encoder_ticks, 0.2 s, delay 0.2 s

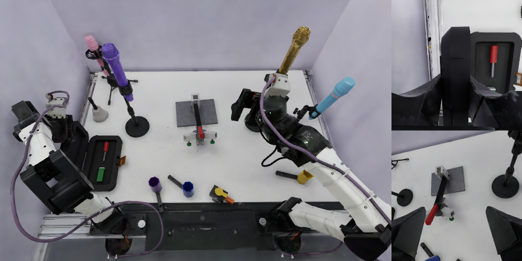R joints 37 61 69 -34 25 31, 289 -149 335, 91 16 -37, 4 -95 -31, 92. L joints 40 89 70 -42 22 34, 300 505 153, 58 1 -81, 0 -100 -1, 37. Camera -157 12 948, 51 1 -86, -1 -100 -1
2473,2741,2836,1662,2336,2404,92,2506,3061,2846,1571,2297,2438,37

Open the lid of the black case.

2473,2741,2836,1662,2336,2404,92,2504,3061,2847,1554,2298,2435,0
